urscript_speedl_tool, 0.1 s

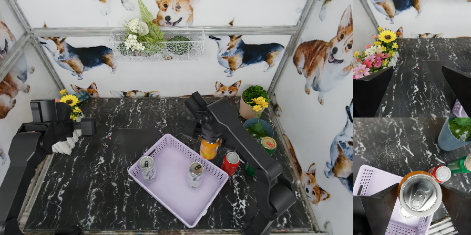R 120 648 424, 12 94 31, 93 0 -36, 61. L -363 591 461, -1 64 77, 100 0 2, 86. Camera 880, 0 77 63, 100 1 0

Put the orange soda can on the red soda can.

speedl(in_tool([-0.010, 0.038, -0.004, -0.12, 0.02, 0.22]), a=5) # right
rq_move(197) # right
speedl(in_tool([0.000, 0.000, 0.000, 0.00, 0.00, 0.00]), a=5) # left
rq_move(0) # left
